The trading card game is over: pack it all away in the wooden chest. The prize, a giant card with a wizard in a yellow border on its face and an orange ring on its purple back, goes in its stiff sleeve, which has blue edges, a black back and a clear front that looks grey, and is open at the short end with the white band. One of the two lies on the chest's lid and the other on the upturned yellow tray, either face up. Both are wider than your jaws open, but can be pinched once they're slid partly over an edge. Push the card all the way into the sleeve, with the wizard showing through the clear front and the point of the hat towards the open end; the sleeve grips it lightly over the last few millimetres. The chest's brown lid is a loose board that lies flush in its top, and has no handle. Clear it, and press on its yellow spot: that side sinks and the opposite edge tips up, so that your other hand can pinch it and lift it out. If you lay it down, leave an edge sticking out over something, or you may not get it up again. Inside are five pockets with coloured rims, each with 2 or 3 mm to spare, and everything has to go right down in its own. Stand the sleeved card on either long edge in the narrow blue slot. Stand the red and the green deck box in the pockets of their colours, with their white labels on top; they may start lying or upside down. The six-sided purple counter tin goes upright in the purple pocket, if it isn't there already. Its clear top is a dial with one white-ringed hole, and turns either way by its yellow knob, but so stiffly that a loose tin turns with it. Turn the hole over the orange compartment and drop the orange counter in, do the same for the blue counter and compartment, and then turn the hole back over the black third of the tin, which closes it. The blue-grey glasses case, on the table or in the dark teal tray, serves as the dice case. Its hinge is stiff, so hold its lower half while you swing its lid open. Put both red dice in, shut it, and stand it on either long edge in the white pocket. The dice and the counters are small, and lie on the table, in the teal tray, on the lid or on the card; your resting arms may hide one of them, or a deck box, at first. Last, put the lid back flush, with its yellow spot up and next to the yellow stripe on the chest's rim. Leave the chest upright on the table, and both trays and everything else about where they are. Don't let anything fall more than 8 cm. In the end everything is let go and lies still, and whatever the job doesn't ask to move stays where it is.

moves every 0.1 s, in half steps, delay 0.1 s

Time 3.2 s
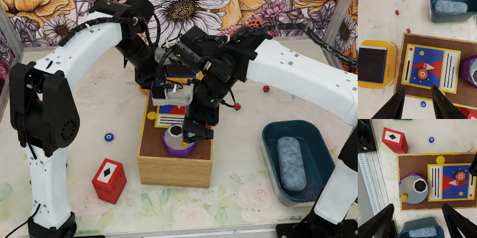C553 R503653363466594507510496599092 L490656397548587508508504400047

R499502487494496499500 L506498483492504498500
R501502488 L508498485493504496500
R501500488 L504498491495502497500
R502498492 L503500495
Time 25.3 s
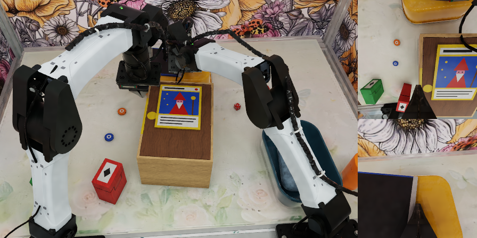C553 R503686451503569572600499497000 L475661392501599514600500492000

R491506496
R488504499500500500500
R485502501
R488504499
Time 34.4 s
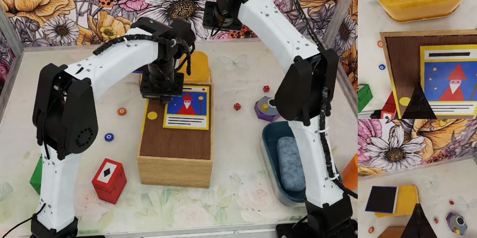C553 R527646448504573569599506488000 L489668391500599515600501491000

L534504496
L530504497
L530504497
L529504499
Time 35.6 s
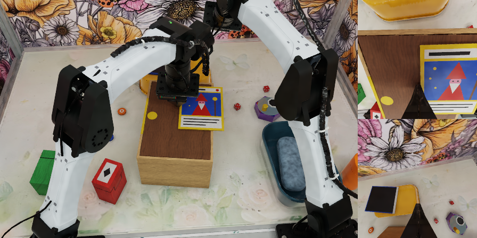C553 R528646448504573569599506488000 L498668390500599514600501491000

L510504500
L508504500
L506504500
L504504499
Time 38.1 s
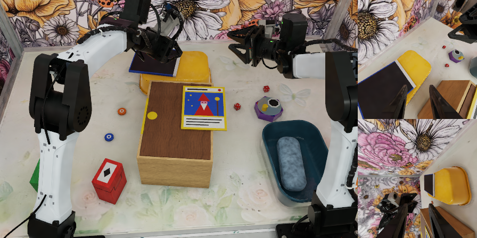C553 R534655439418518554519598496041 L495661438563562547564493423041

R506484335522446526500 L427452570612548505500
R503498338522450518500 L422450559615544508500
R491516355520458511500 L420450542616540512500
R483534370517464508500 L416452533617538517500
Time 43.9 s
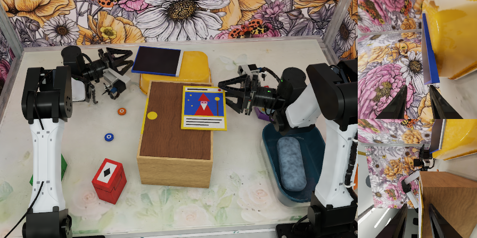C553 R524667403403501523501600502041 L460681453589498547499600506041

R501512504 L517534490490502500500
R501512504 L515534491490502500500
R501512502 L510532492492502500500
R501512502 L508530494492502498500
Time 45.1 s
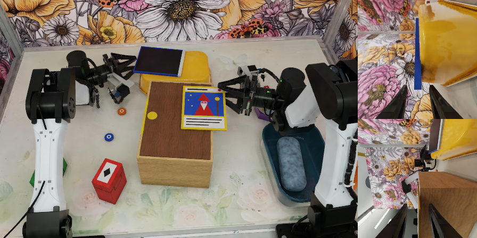C553 R524668403403501523502600500041 L463686451589499545500600501041

L498496501
L498496501
L498496501
L498496501
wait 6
R500500500500500502460 L500498500502500500460
R500500500500500502460 L500498500500500500460
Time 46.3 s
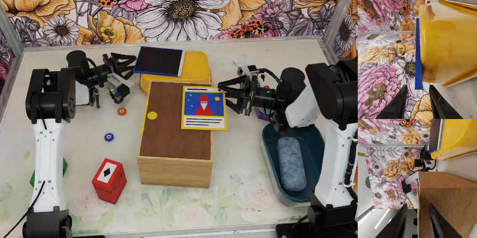C553 R524668403403501523502600500019 L463686451589499545500600501019

R500500500500500502481 L500498500500500500481
L500498500502500500493
L500498500502500500493
L500498500502500500493
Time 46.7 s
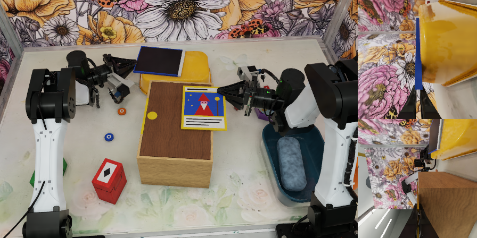C553 R524669403403501523501600500003 L463686451589499545500600501007

hold
hold
hold
hold
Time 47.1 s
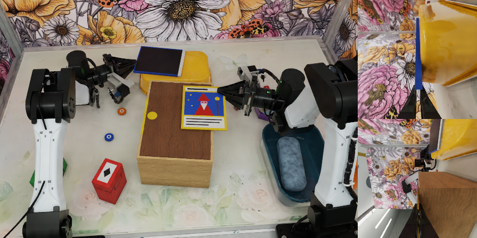C553 R524668403403501523501600500003 L463686451589499545500600501007

hold
L500490500498500500493
L500482500496500501493
L500460498488500497493
L503436497481498493493
L507416489469498484493
L512400484460498478493
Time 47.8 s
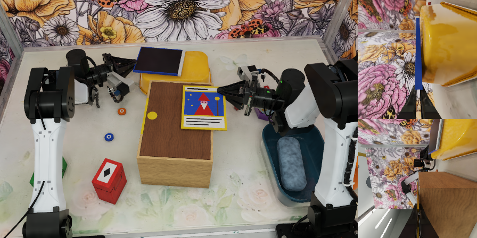C553 R524668403403501523501600500003 L463684451589501546502600495008

L517402480455498474493
L523410475451500471493
L524424471450500471493
L522430468448500470493
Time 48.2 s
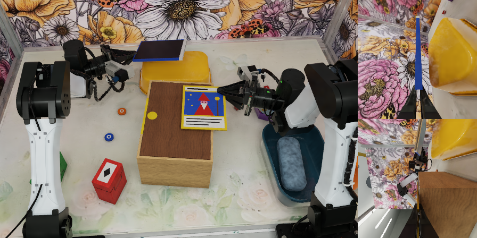C553 R524668403403501523501600500003 L466672447589500546514595472008

L521432466447500472493
L519430466450500471493
L519428466450500471493
L519432464450500471493
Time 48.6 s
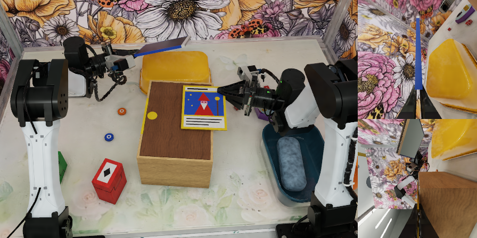C553 R524668403403501523501600500003 L468666442589501546525584452008

L518436461450500471493
L518438459451500471493
L518440459451498471493
L516442459451498471493
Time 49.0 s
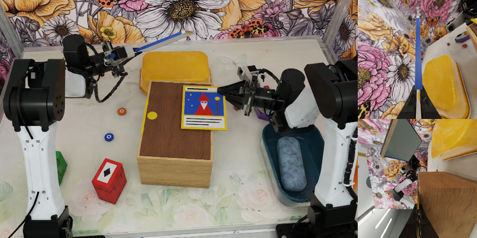C553 R524668403403501523501600500003 L471660436588501547535566433008

L517442457451498471493
L515444456451500471493
L515446454451500471493
L515450454451500471493
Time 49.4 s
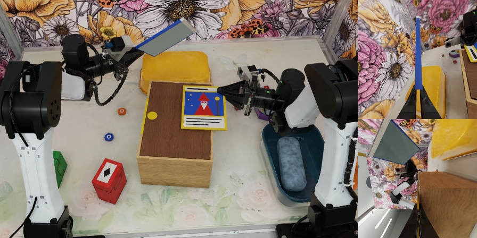C553 R524668403403501523501600500003 L473654429588501547543539418008

L514454452451500471493
L514454452453500472493
R500502500498500500498 L512456451453498472493
L512456451453498472493
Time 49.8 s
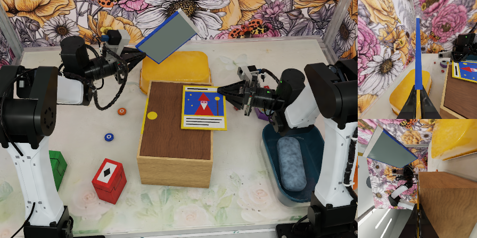C553 R524668403403501523501600500003 L475651421588502547547511412008

R500498500494502499498 L512458451453500472493
R501492502493502496498 L512460451456500470493
R513482516493510494498 L510464451456500470493
R523472531494516490498 L511466449456498470493
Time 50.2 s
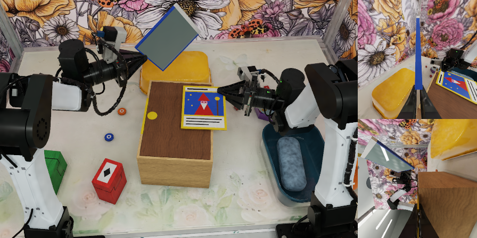C553 R524668403403502524502600498003 L476648414588503548547482414008

R534466554501524488498 L509464455461498474493
R543462575510526486498 L508462459467498475493
R547460586514528485498 L507464465472500479493
R540452586518524486498 L504472466474500481493
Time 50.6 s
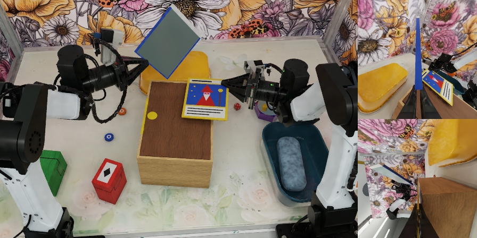C553 R529666412407508535507600497003 L478646407588502548544458421008

R532442580519518488498 L504474466474500481493
R525430580525514490498 L505476464476500482493
R520438561521510491498 L505476472483500485493
R519438556521510491498 L505476472483500485493
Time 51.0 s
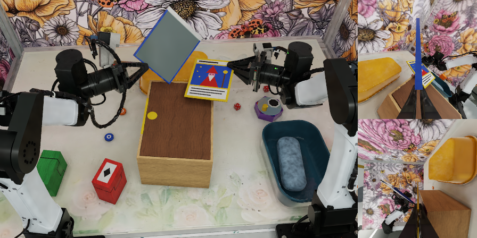C553 R532660423410509543512599503003 L478645404588503548541445428008

R517438558518508492498 L505476472483500485493
R518424568523508491498 L504478466480500483493
R517434558520506493498 L505476472485500486493
R515442555518508492498 L505478472485500486493
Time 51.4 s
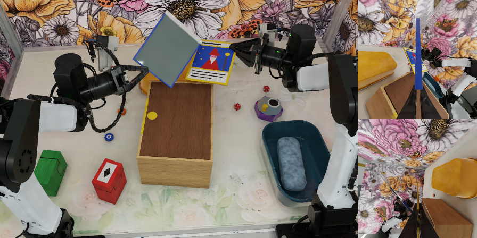C553 R534649434413507548516598515003 L478645399588503548537432437008

R511448554516506492498 L505476470485500486493
R511434563520508493498 L504480466482500483493
R512438550518506494498 L503478472485500486493
R513432547520506493498 L502480474485500486493
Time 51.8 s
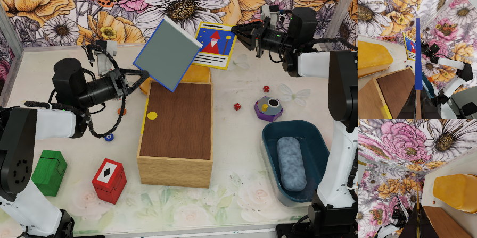C553 R534643441414506551519596520003 L478645396588503548533423445008

R511430548520506493498 L503478472485500486493
R511418554523506491498 L504482466482500483493
R510432542518506494498 L505482472485500486493
R509428537518506494498 L502484474485500486493
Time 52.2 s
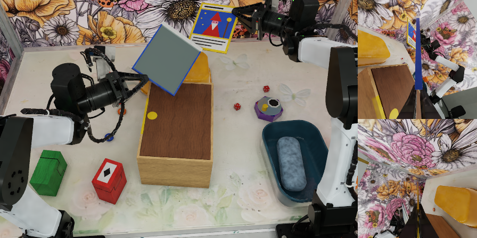C553 R535631449416503554523592531003 L479645391588503548527414456008

R507426537517506496498 L502482474485500486493
R508412543520506495498 L502484467482500483493
R506422532517504496498 L502484474485500486493
R499418522515502499498 L503486472483500485493
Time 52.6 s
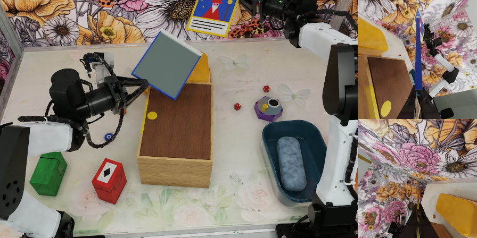C553 R535623454417501555525590536003 L479645388587503548522409465008

R490418516511500505498 L501486469482500483493
R485416517509498506498 L502488466480500483493
R475440502497494514498 L502488466480500483493
R461468484483486520498 L502488466480500483493
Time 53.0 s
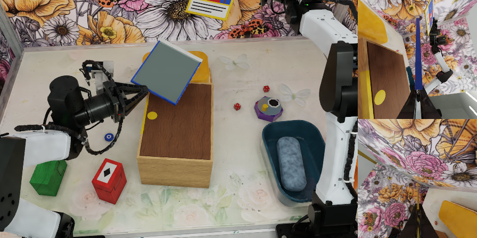C553 R535612458417496556524588542003 L479646384588503548515404478008

R452512468470482521498 L501490469483500484493
R454540460466480522498 L500492473485500486493
R470538464473484516498 L500488482492500490493
R478526457478484515498 L502484484494500490493
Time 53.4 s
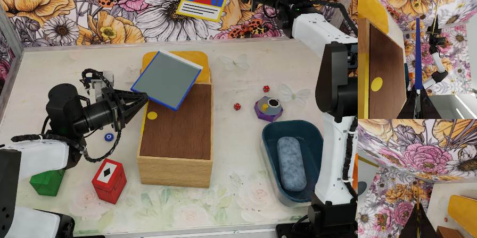C553 R528619456414498552513596526003 L479647379588503548508401490008

R480508450484486515498 L502484482494500490493
R480500450489486512498 L502488484494500490493
R479490445491486512498 L500490482494500492493
R481468446500486510498 L500490484496500493493
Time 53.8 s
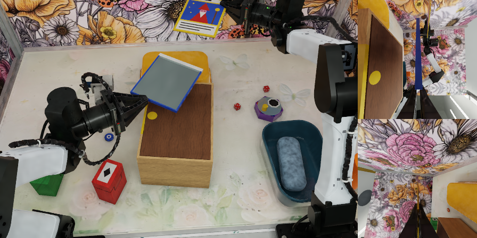C553 R526633452413503549508599507003 L479647377588502548504400497008

R484460447503488511498 L502490484498500493493
R487456452504488509498 L503490486500502494493
R488454456506490508498 L502490490
R489452460509490506498 L502486492505500495493
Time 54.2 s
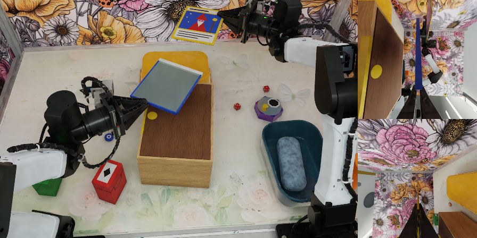C553 R525639448412504547504600498003 L479648376588503548502400503008

R489450462509490504498 L502484492507500498493
R490450465511492505498 L502482492509500498493
R490452465511492505498 L501480494511500499493
R492454467509492504498 L501482494509502498493
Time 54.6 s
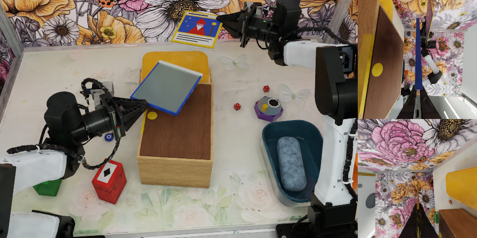C553 R524641446411505546503600495003 L479648375588503548501400503008

R491454469509492504498 L501486494509502498493
R493448471512492503498 L501486494509502498493
R492444473514492503498 L501486496509500498493
R492440473516492504498 L500484498509500498493
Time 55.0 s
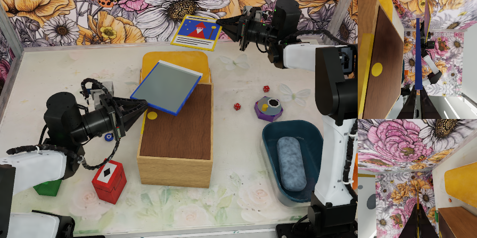C553 R524642445411505545502600493003 L479648375588502548501400503008

R492440473516492504498 L500486498508500500493
R492440473516492502498 L500490500
R492440475516492502498 L500496500
R493446478514494501498
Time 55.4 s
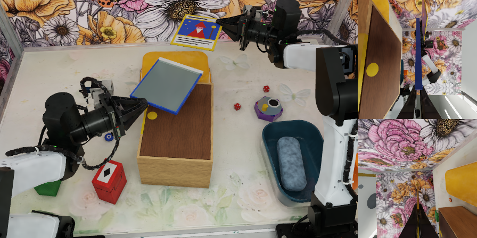C553 R523639444410504544502600495003 L479646375588501548500400500008

R495466486510496502498
R499490496
R501506504
R501512504
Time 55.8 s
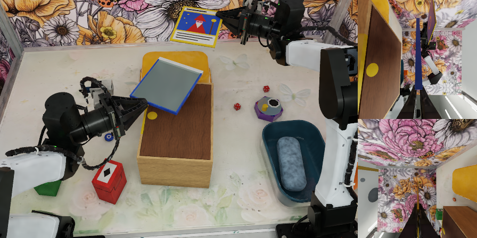C553 R523633441409500542501600501003 L479646375588500548501400500008

R501512504
R502510507
R501512504
R501510504
R501510504
R501510504
R501510504
R501510504
R501510504
R501510504
R501510504
R501510504
R501510504
R501510504
R501508504
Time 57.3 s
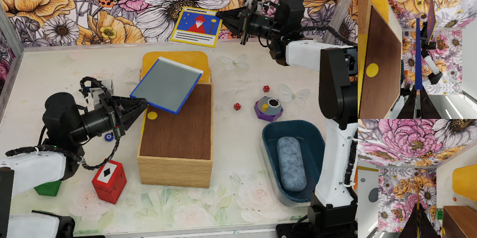C553 R523634442409501542501600500003 L479646375588500548501400499008

R501504502
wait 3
R499502498504500501498
R495504495506502501498
R487518486508502502498
